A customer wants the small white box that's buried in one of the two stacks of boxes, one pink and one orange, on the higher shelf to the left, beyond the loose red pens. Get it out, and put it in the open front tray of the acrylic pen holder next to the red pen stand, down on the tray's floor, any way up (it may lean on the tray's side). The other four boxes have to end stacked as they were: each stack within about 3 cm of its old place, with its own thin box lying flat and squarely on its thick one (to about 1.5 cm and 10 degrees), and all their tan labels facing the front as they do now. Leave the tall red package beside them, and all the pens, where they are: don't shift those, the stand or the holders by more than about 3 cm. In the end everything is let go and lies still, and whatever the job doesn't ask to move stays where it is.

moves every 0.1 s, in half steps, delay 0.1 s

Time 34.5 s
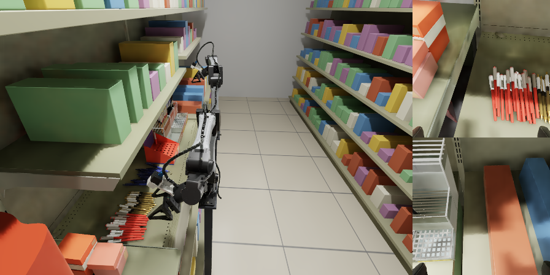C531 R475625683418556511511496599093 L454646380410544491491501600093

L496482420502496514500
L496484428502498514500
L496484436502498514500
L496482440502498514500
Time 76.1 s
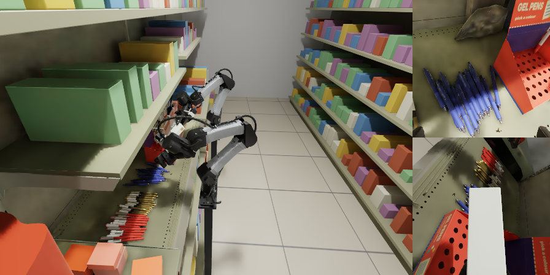C531 R461654545474540412432428488022 L447653466429546553551481584092

R525532545503514464500 L488492442496486510500
R524534555503518462500 L486490422496480512500
R524532555501520462500 L489492418496480510500
R522534551501520460500 L498494422496482510500
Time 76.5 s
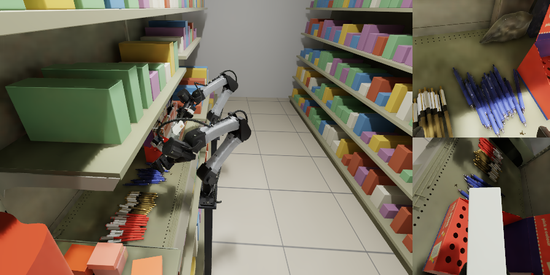C531 R461654553469543415423436496022 L444652452420545540539487591092

R519536547501520458500 L502492424496482508500
R517538545501520458500 L510492426496482508500
R513532542499520460500 L514492426498484508500
R511526538497520462500 L520494427498484506500
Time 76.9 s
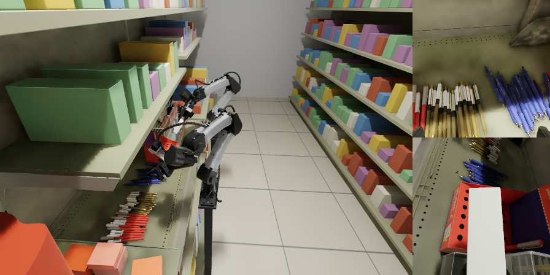C531 R461658560465549420415447504022 L444651438414544528527492596092

R507522534497520464500 L524494429500486506500
R505518530497520464500 L528492431500486506500
R501512528497520466500 L530490433502486506500
R503510518497514474500 L521492461502492506500
